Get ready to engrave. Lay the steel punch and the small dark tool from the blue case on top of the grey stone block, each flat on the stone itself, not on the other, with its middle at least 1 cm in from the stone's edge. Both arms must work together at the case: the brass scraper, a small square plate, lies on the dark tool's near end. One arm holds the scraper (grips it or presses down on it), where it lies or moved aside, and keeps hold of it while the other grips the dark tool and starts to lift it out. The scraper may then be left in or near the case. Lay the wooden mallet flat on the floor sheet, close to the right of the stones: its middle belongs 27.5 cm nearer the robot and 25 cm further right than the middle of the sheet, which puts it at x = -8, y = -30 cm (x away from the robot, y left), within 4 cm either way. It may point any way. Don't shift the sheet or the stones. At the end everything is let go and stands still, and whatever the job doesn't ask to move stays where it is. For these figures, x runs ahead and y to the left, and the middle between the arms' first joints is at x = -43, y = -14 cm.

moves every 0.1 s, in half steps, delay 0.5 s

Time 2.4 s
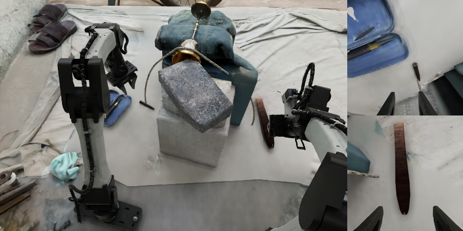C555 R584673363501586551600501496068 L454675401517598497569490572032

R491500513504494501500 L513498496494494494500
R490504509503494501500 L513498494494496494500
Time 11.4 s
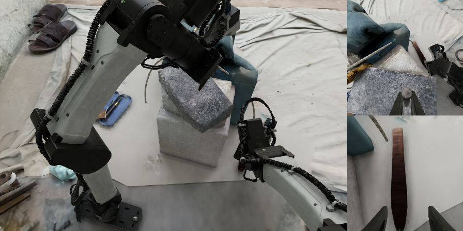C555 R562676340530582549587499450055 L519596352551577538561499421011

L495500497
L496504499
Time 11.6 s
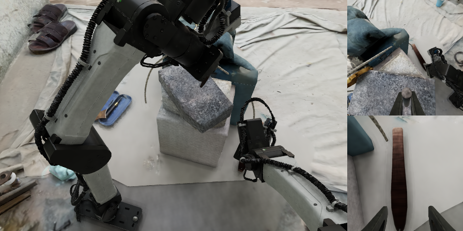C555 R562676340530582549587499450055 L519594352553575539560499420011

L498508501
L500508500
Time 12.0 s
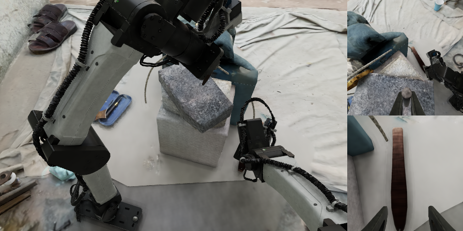C555 R562676340530582549587499450055 L520593352555573540560499420011

hold
L494512495495498506508
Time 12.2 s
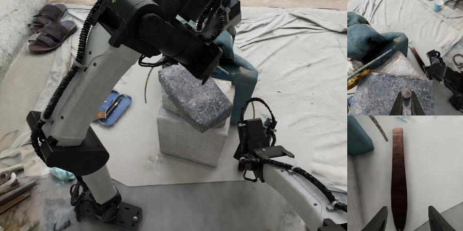C555 R562676340530582549587499450055 L520593352555573540560499420011

L489526491493498511500
L484538488490498516500
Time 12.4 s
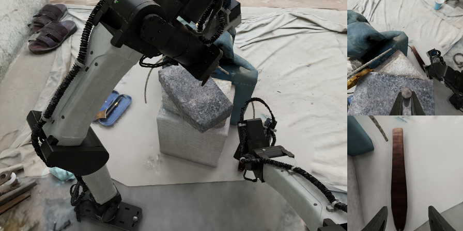C555 R562676340530582549587499450055 L520593352555574540560499420011

L477548486487498519500
L479546488487498519500
L482544489487498519500
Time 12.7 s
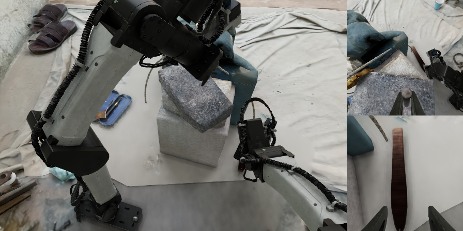C555 R562676340530582549587499450055 L520593352555574540560499420011

L490540495488498516500
L496540499488498516500
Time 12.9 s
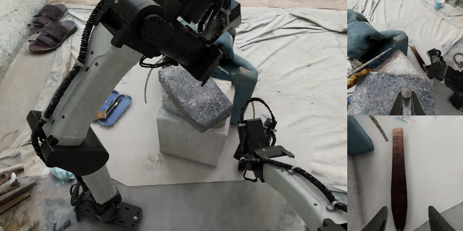C555 R562676340530582549587499450055 L519594352554575539560499420011

L501544504488498516500
L507548508489498518500
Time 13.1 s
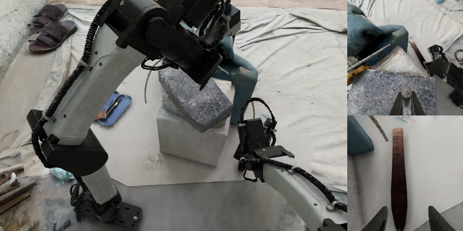C555 R562676340530582549587499450055 L519598352551577537560499420011

L509556510488498521500
L512560511486498521500
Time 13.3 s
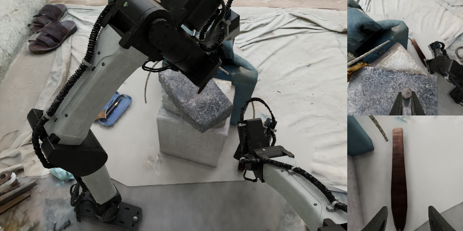C555 R562676340530582549587499450055 L518600351549579536560499420011

L509558510486498521500
L506556506486498521500
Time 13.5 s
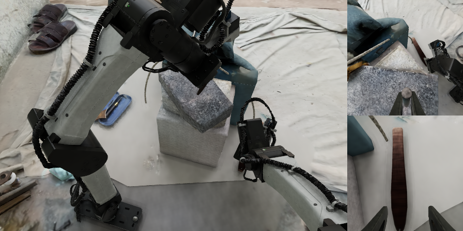C555 R562676340530582550587499450055 L518600351549580535560499420011

L504558505486498521500
L501562504484498524500
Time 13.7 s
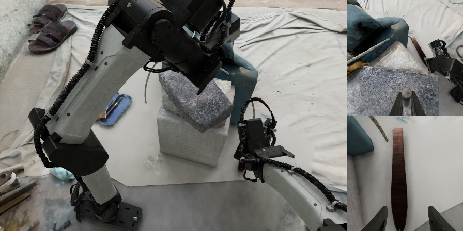C555 R562676340530582550587499450055 L519601351548581535560499420011

L498556501484498524500
L496554499486498521500
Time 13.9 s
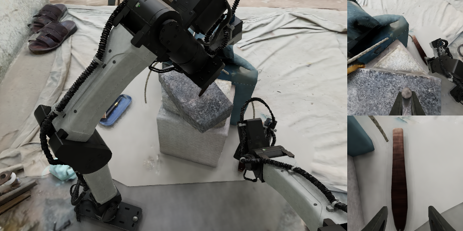C555 R562676340530582550587499450055 L520603352546582533560499420011

L492550496486498521500
L490546495488498521500
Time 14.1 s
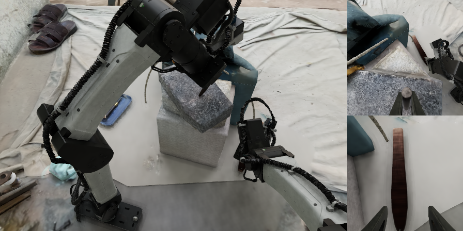C555 R562676340530582550587499450055 L521604353546582533560499420012

L490544495488498521500
L490544495488498521500
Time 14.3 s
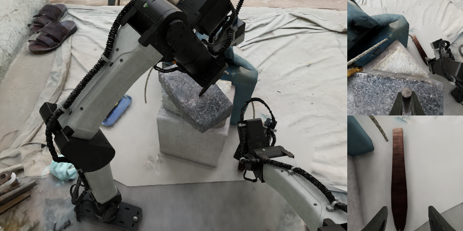C555 R562676340530582550587499450055 L522605354545583533560499420011

L487542493487498519500
L487532491488498516500
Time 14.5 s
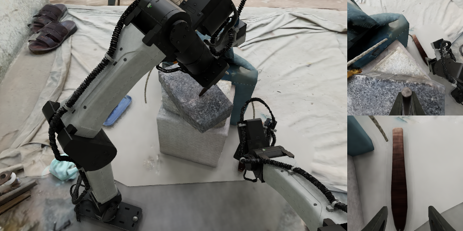C555 R562676340530582550587499450055 L522606354545583532560499420011

L482522489491498513500
L482512489494498508500
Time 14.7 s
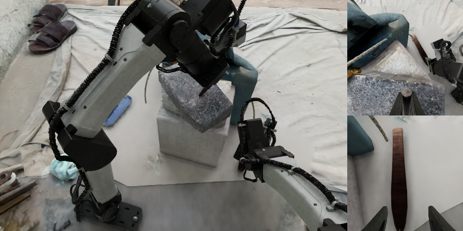C555 R562676340530582550587499450055 L522606354545583532560499420011

L487500493
L495496497
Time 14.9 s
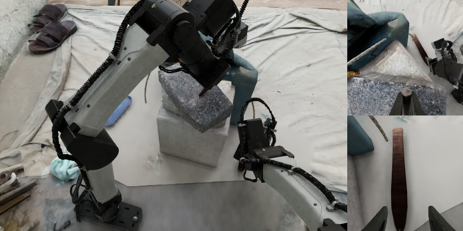C555 R562676340530582550587499450055 L523608355543585531560499420011

L495496497
L495496497
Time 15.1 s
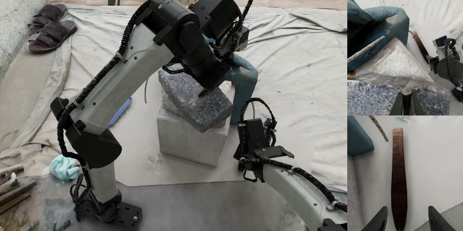C555 R562676340530582550587499450055 L523611354540587529560499420012

L495496497
L495496497
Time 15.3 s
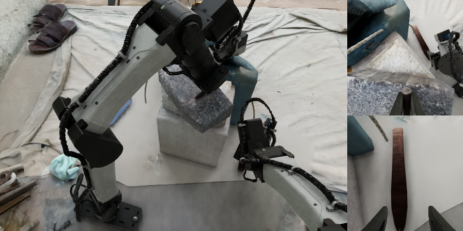C555 R562676340530582550587499450055 L522612354538589527560499420011

L496496499
L496496499
R491498478496480501500 L496494499500500500523
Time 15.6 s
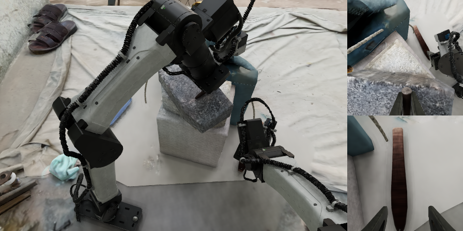C555 R562676340530582550587499450055 L522612354538589527560499420011

R484496455492458500500 L497492499500500500523
R471492425488428502500 L496490501502500499514
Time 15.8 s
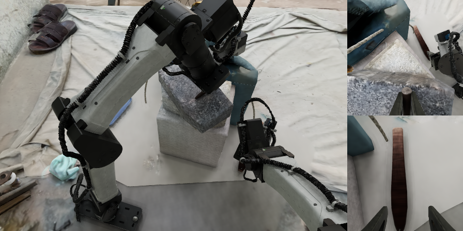C555 R562676340530582550587499450055 L522612354538588527560499420011

R457494407480406502500 L494488508
R441506391477394501500 L496474508507498496500
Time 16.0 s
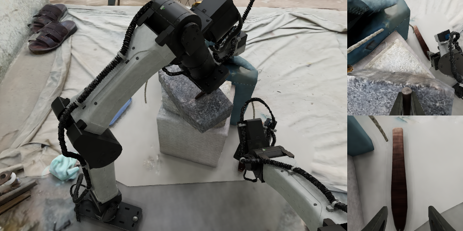C555 R562676340530582550587499450055 L522612354538588527560499420011

R424516383475384501500 L496460508512498490500
R397522383480380504500 L501440510517498480500
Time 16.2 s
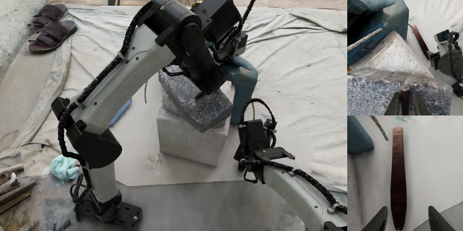C555 R561676338528581551588499453055 L522612352538589526560498420026

R377522387488378508500 L509422514522500470500
R347520399500380515500 L484412536527496465500
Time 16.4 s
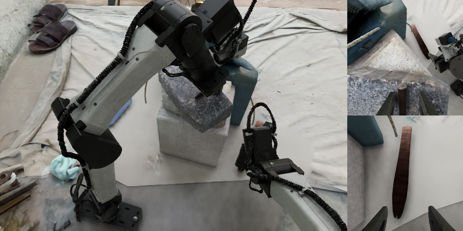C555 R560673334520580557595500467055 L522612352538589526559498419033

R325516408510384520500 L460406560528492462500
R314512432518396524500 L426424594525488467500
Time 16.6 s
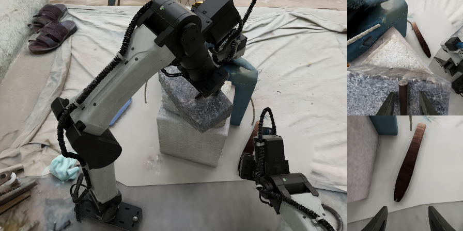C555 R557671328507580559600499490055 L520612351536590525560499420033

R313498464525412528500 L413452611520492477500
R316486515528438529487 L409482620514496485500
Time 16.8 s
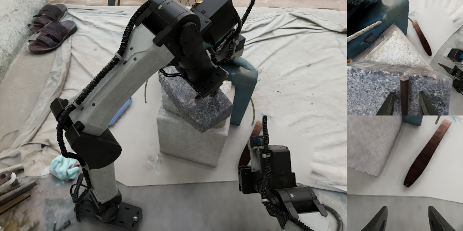C555 R551671321492581558599498516055 L519612351535590526560499420033

R313474553530458530487 L412502621512500490500
R320466593531480532481 L416526616506502494500
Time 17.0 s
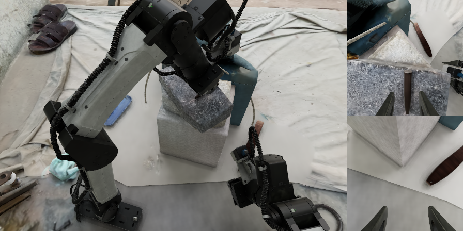C555 R539672314473579555589499545055 L516608352537588529563499422033

R320450621533492534488 L420548619502502499500
R316426643538502536481 L423570622497502503500
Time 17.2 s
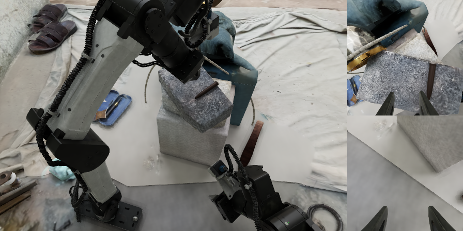C555 R525675307455576547571499570055 L505604359538585536569499428033

R309410653542504540487 L422580627495500506500
R319424646538506534484 L419590625495498506500
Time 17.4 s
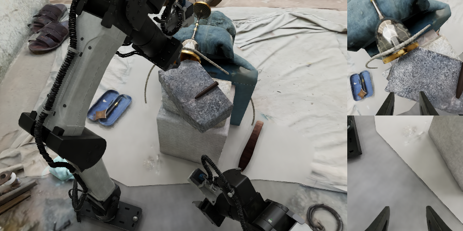C555 R512678305445574539557499582046 L494604367536585539575499434033

R333446637532506528490 L419596623498496507500
R345462634529506518492 L420610615500496508500
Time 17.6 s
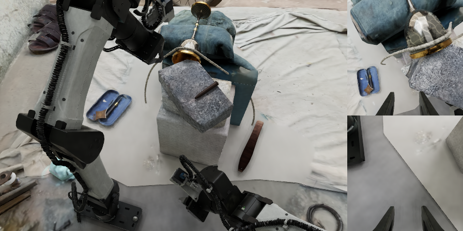C555 R502683309443575535551498586034 L483607374533586539579498438033

R351470634529504512500 L421622610503496510500
R358476638533504505495 L424636599507496508496
